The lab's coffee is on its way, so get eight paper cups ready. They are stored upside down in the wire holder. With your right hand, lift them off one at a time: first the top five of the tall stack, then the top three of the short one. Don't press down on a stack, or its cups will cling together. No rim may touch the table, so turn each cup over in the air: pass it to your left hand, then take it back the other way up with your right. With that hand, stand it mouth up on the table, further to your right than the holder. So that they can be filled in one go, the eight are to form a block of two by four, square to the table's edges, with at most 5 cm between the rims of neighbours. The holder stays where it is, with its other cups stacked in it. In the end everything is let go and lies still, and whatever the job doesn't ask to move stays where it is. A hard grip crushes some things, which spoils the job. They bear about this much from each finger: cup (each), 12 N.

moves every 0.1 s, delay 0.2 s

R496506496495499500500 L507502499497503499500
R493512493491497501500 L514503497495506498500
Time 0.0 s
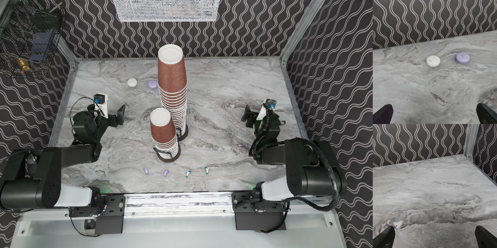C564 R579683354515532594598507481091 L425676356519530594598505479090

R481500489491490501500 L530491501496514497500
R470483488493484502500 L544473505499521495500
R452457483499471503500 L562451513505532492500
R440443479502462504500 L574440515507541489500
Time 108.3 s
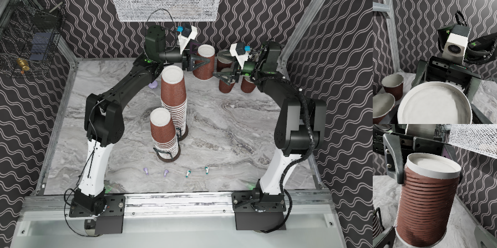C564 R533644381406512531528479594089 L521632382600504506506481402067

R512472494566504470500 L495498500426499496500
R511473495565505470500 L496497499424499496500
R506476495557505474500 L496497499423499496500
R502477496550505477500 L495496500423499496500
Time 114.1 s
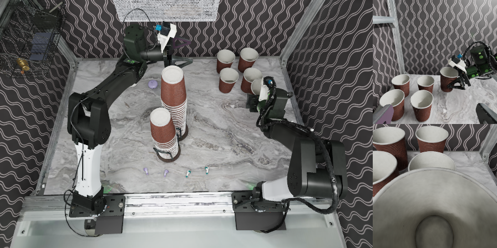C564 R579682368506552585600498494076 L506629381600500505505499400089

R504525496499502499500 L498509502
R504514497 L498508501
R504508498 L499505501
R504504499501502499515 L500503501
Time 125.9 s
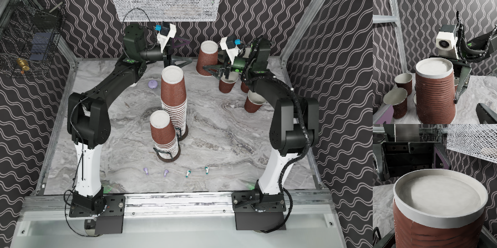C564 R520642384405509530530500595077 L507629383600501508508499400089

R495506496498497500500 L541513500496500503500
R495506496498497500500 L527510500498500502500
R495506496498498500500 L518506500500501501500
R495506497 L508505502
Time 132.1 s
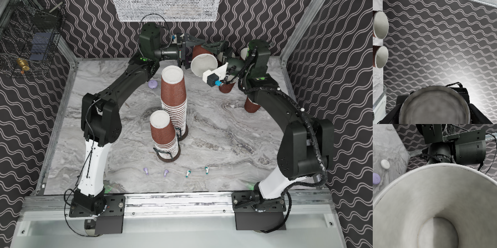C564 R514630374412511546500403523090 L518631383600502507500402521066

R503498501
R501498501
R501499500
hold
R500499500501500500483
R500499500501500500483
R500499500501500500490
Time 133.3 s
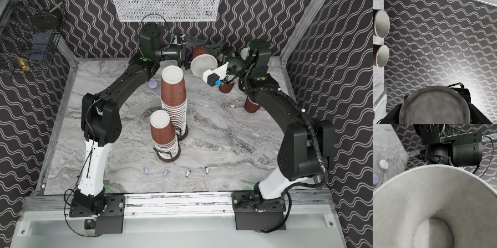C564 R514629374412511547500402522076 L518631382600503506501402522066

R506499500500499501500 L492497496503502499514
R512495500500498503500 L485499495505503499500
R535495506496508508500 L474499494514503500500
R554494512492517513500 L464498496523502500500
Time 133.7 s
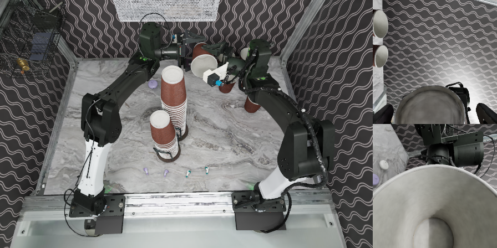C564 R515629374412510546500403523076 L518631382600502505501402521089

R562506509485528521500 L467497501540500500500
R560511505480536528500 L476497503553499501500
R548523499476540532500 L488499500560500501500
R542527499474542533500 L494502496563501502500
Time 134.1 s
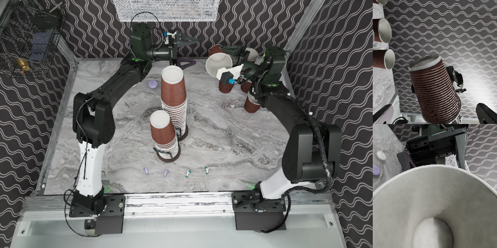C564 R533635375423508563521409537076 L509630382600502506502400493089

R536534499473544533500 L494502496564501502500
R531540497471544532500 L493501497565501502500
R527543495471544531500 L492499497565501502500
R528544494472545531500 L491499497565501502500
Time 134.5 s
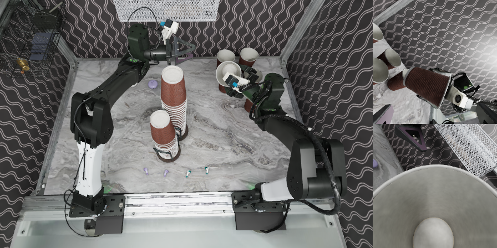C564 R542650371449516585559435548076 L508631382600502506505420440089

R527547492472546530500 L490500498560501502500
R527550491472546529500 L490501499556501502500
R524547495476543529500 L490502499546501502500
R522545500480541529500 L491503499537500502500
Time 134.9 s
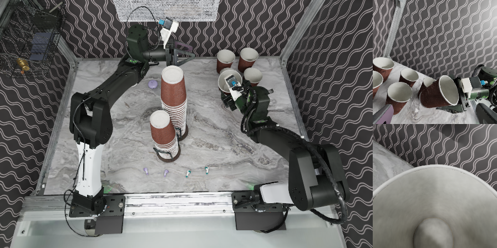C564 R546665368478535591589469534076 L508630382600501506506466406089

R516547507487530523500 L492504499524500501500
R510546513494520517500 L492504499514500501500
R506538513499511509500 L493503500508500500500
R502529510503505504500 L493503500504500500500
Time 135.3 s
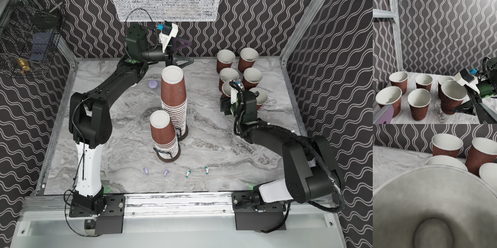C564 R550682366495551586599495509076 L507630382600501506506494400089

R502522505503503501500 L493503500
R503519502501502499500 L493504500
R503510503 L494503500
R503503504502502499500 L496500499
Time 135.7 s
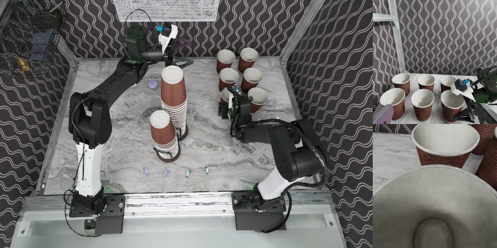C564 R550693366496554584600498507076 L506631382600501506506497400089

R502502504502502499515 L499498498
R502502503502502499515 L501498498
R502502503502502499509
R503502503
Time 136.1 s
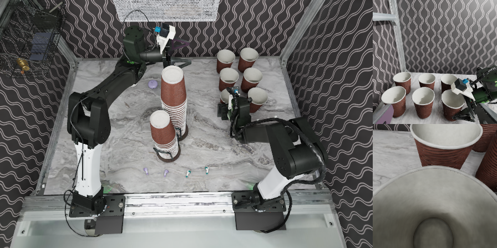C564 R550693367496554584600498507089 L505631382600501506506498400089

R503502502 L501502500
R502502502 L501502500
R502500501 L501502500
L501502500
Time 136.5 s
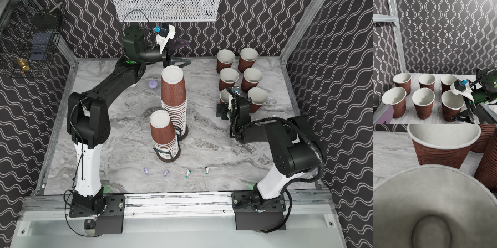C564 R551693367497553585600497505089 L505631382600501506506498400089

hold
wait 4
R501502491497501499500
R503504483494502498500
R505495468492504498500
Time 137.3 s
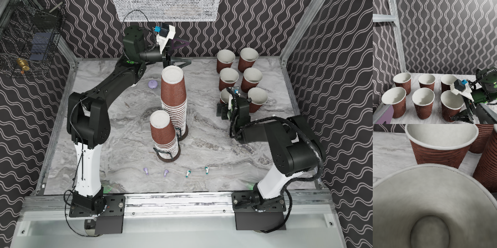C564 R551694367498553585600496504089 L505631382600501506506498400089

R505481458493505498500
R500469445495506497500
R498468436496507496500
R489469427497505496500
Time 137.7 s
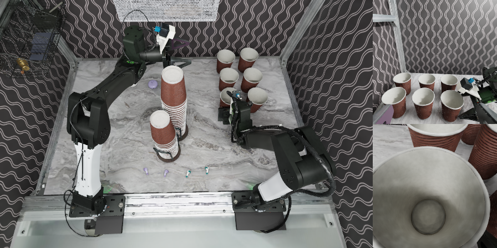C564 R552688357502555583600495501089 L505631382600501506506498400089

R486470424499505495500
R478466427507499498500
R475463431514494500500
R468459435520490504500
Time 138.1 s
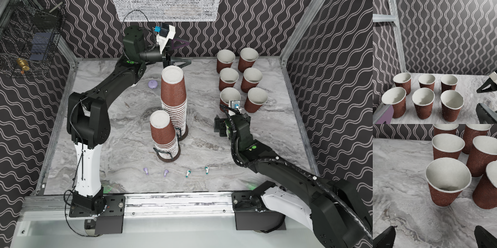C564 R540671335496548588600497506089 L505631382600501506506498400089

R461451440525487508500
R453453444524486509500
R450455447522487509500
R442460455518489507500
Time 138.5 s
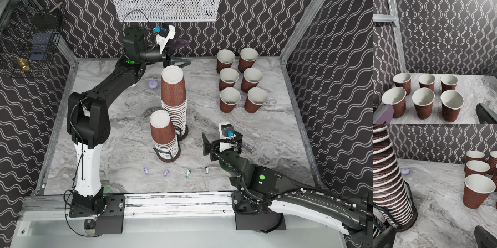C564 R522656311468524592595504532089 L505631382600501506506498400089

R434463462514489506500
R435470481508493504500
R437467495503495505500
R459471508501499506500
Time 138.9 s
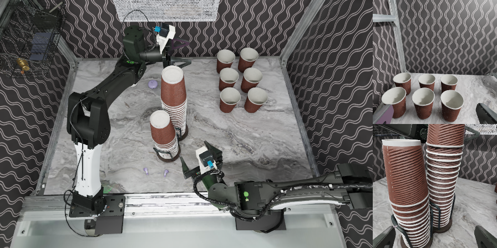C564 R500653297453513587587496548089 L505631382600501506506498400089

R476483513501501503500
R492493512
R494495506
R494491501
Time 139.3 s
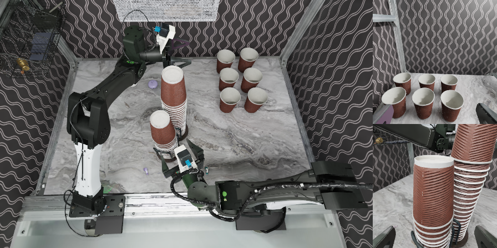C564 R491648300454510588588498547089 L505631382600501506506498400089

R495491500
R495492500
R495492500
R495493500
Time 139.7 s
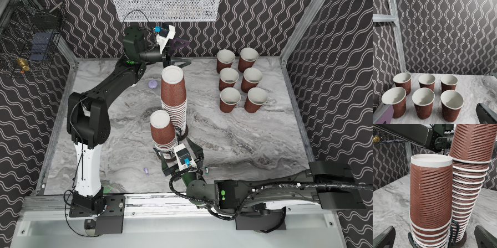C564 R491648300454510588588498547089 L505631382600501506506498400089

R497496501
hold
hold
hold
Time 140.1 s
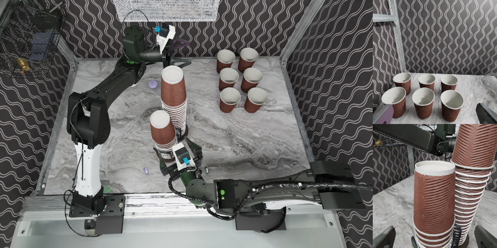C564 R489646300453509588588499547089 L505631382600501506506498400089

hold
R493499503500497500500
R485496506500495502500
R477496519500495502500
R473496529501495503500
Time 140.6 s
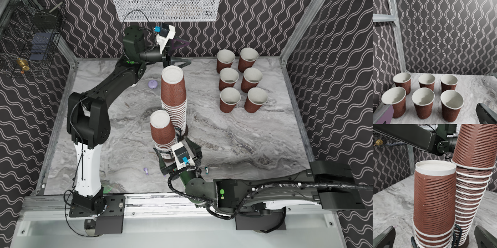C564 R488646301452510587587498548089 L505631382600501506506498400089

R476497533501497503500
R480498530501498503500
R487497521500499503500
R493496516500501503500
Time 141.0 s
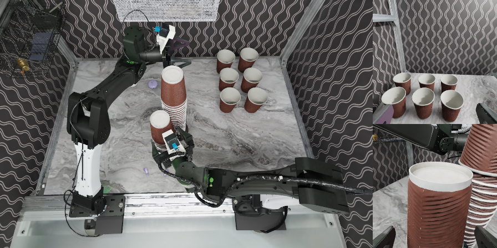C564 R482649312452512587587496548089 L505631382600501506506498400089

R497495508500501503500
R498495503501500503500
R499496500501500503500
R499496500501500503500
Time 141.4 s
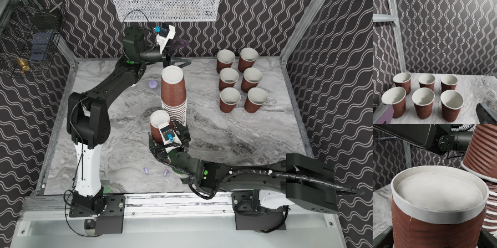C564 R480649316453512588588496547089 L505631382600501506506498400089

R500496500500500503500
R500495500500500504500
R500496500500500503500
R500496500
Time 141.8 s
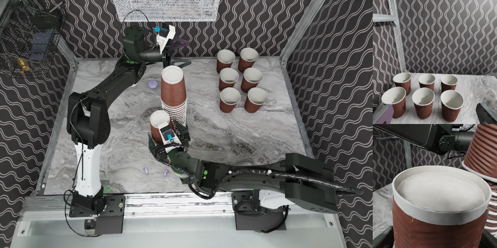C564 R480649316453512588588496547089 L505631382600501506506498400089

R500497500
hold
hold
hold
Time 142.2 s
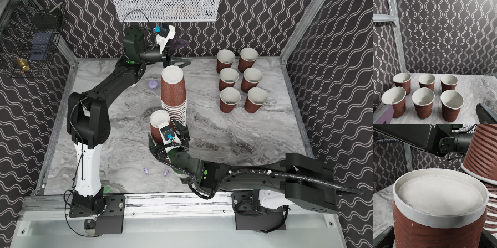C564 R480648316453511588588497547089 L505631382600501506506498400089

R500499500500500501485
R500499500500500501485
R500499500500500501491
hold
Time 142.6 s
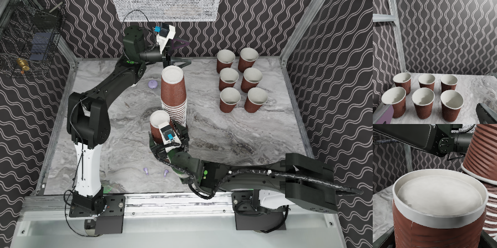C564 R480648316453511588588498547077 L505631382600501506506498400089

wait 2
R501501500500500497500
R502501499499500493500
R503490499498500492500
R504478499498500490500
R504457499499500493500
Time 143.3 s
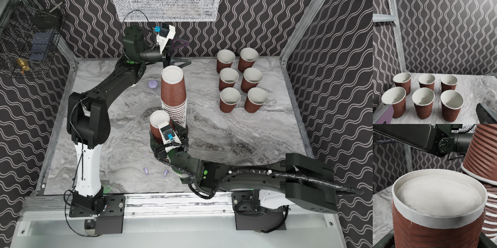C564 R480648316453512588588496547077 L505631382600501506506498400089

R504444498499500494500
R503448497499499494500
R502456496499498493500
R509473489498494490500
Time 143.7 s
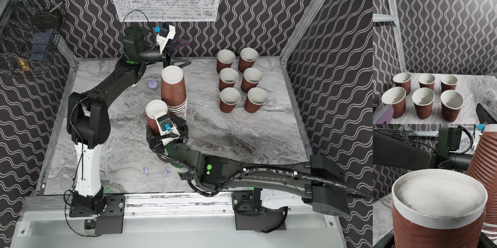C564 R479627317453510588588499547077 L505631382600501506506498400089

R514482481497490488500
R531481476498484489500
R544475475498479492500
R551478487499477496500
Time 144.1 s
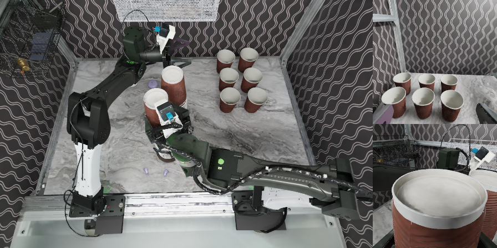C564 R483616314448513584585497553077 L505631382600501506506498400089

R553487502500477498500
R539500513502478497500
R523513515503476495500
R509522517503474494500
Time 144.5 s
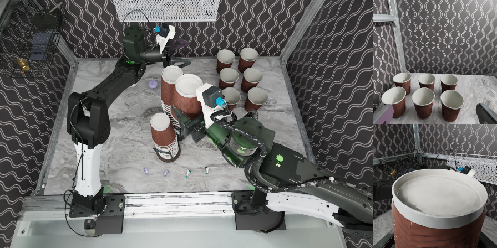C564 R506600317437504577578502563077 L505631382600501506506498400089

R506523519504473494500
R505524526506471495500
R507523531508469496500
R508532542507468496500
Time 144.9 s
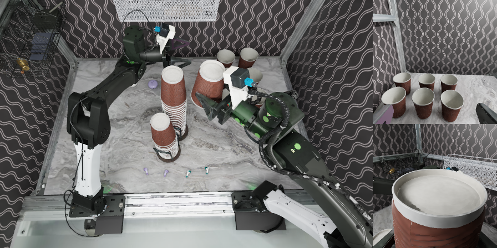C564 R516605329428505569569498572077 L505631382600501506506498400089

R509539549506466496500
R506546555504468497500
R505542559505470498500
R498535559506474499500
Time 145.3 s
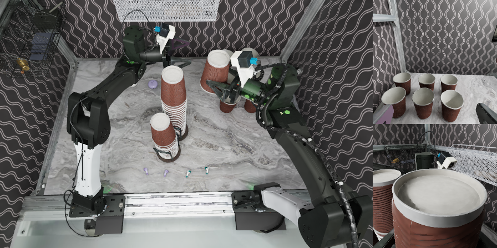C564 R523622352415510551552501586077 L505631382600501506506498400089

R495535560506478500500
R489535550504484500500
R486535542501489500500
R485527525499493499500 L506503504499498502500
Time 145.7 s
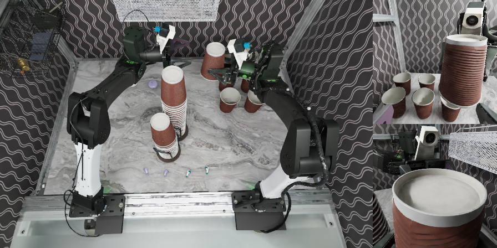C564 R523635376406509534534500594077 L505631382600501506506498400090

R484520514498495499500 L513506507497496503500
R486512502498495499500 L527505508498496503500
R488510498498496500500 L541502508500497503500
R491511497497497500500 L545500505501499502500
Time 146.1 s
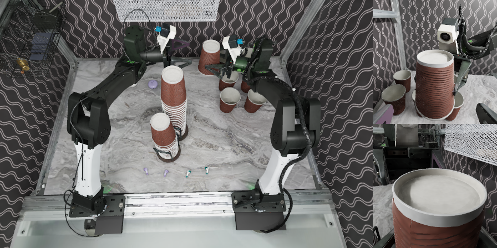C564 R521641384405509531531499595077 L507632383600503508508495400089

R493511497497497500500 L540500503501500501500
R493513497496497499500 L526499502502500500500
R493513497495497499500 L517497502504501499500
R494512497495497500500 L507496504504500499500
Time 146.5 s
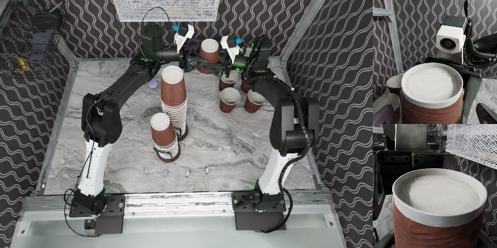C564 R520640384405508530530497595077 L522632382600504505505495400090

R496508498496498500500 L503495504504499499500
R499504498 L501496503503499499500
L501497503503499500500
L500497503503500499500
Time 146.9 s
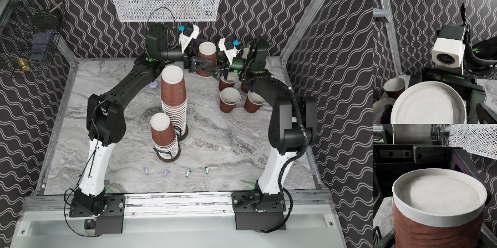C564 R519643383404509528528501596077 L523632382600504505505496400090

L501496503503500499500
L501496502503500499500
L501498501
hold
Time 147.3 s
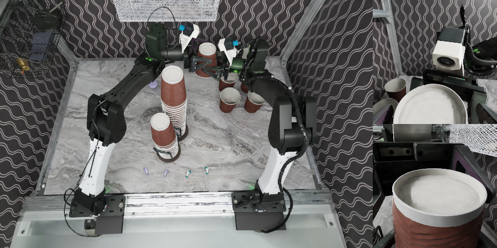C564 R519644383404510528528502596077 L523631383600504505505497400090

hold
hold
hold
hold
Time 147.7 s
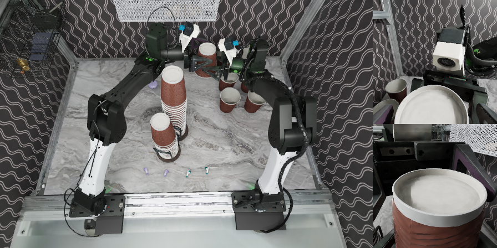C564 R519644383404510528528502596077 L523631383600504505505498400090

L500498500501500500474
L500498500501500500474
L500499500500500500485
hold
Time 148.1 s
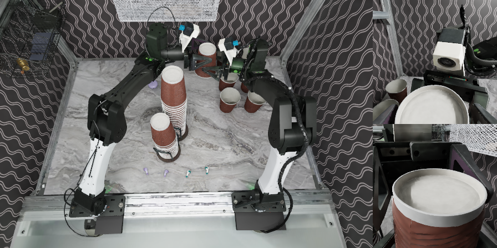C564 R519644383404510527528502596077 L524631383600503506506499400067

hold
hold
R500500499500500500514 L500500499500500500507
R500500497500499500514
R507502492500498500509
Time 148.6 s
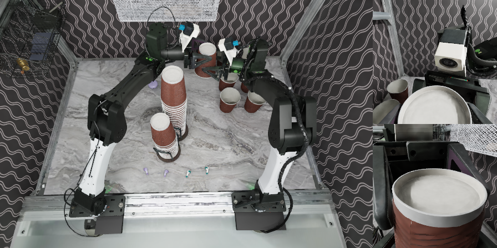C564 R519644383404510527528502596081 L524631383600503506506499400066

R514503488500496499500
R528501484505497497500 L491498498497501499500
R542497482511499495500 L483497496494502499500
R542490486528502488500 L482498496475501499500
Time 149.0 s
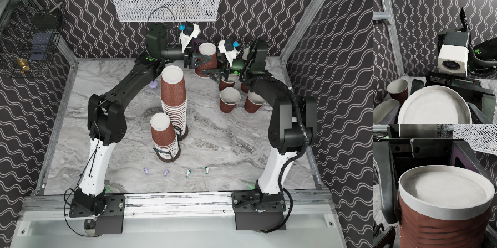C564 R521645381404510525525500597089 L524631383600503506506499400066

R534486490542503481500 L482492499458499498500
R520480492555503475500 L485480498444497496500
R515477495563503472500 L490476496434497495500
R511475496565504471500 L492476494429498495500
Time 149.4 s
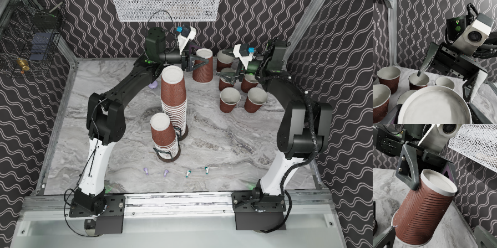C564 R534640379406513533527464589089 L521637384600505505507465407066

R509475497565504471500 L493476494426498495500
R505477498557505474500 L493476494426498495500
R500478498550505478500 L493476494425498495500
R495486495533503485500 L493476495433498495500
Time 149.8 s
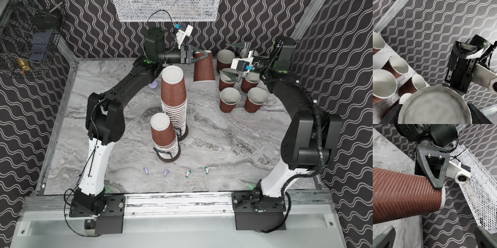C564 R535632377410512542511413549090 L520637384600505505507412452066

R492493494519501492500 L493476495440498495500
R491498495509500496500 L493476495459498496500
R494500497504501498500 L493476495475499497500
R493498503503504499500 L493476495488499498500
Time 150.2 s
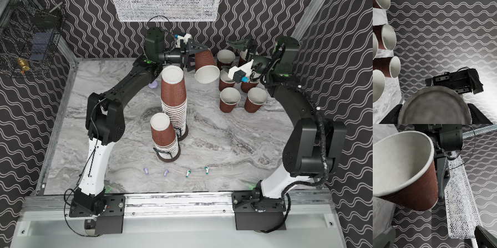C564 R534629376412510546502403524090 L520637384600504506504401512066

R490495507503506499500 L493476495495499498500
R475494506503506499500 L493476495
R463495504501505500500 L493476495
R461496500500504501500 L493479496
